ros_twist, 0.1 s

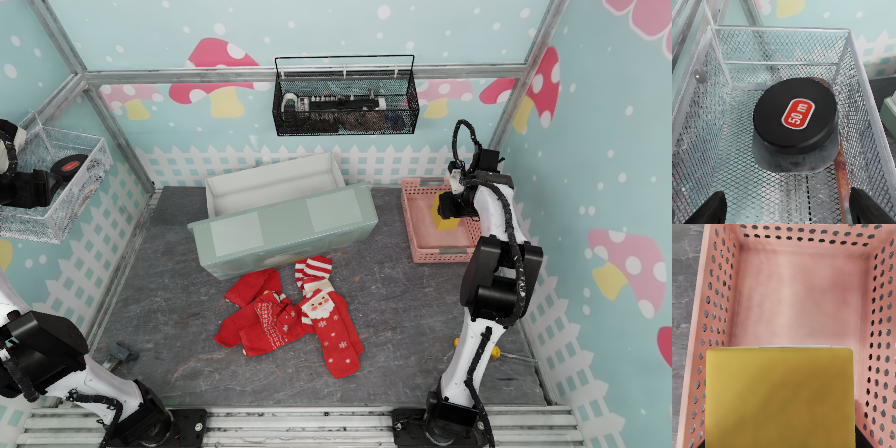R 505 -399 159, 49 8 -87, 12 -99 -2, 53. L 375 512 405, 82 9 -56, -2 -98 -19, 69. Camera -120 -78 881, 62 0 -78, 0 -100 0

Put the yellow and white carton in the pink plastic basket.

right_twist: {linear: {x: 0.010, y: 0.001, z: -0.131}, angular: {x: 0.01, y: 0.09, z: -0.07}}
right_gripper: {position: 0.046}
left_twist: {linear: {x: -0.001, y: -0.001, z: 0.009}, angular: {x: 0.02, y: 0.02, z: 0.00}}
left_gripper: {position: 0.068}
